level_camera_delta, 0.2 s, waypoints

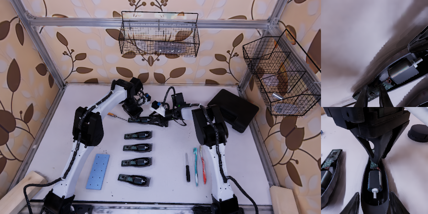R -49 831 601, -91 42 7, 8 2 100, 41. L -133 829 615, 12 99 5, 67 -4 -74, 13. Camera 862, 0 77 64, 100 0 0

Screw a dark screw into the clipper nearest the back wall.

R500500500500500500495 L482469474492453498499
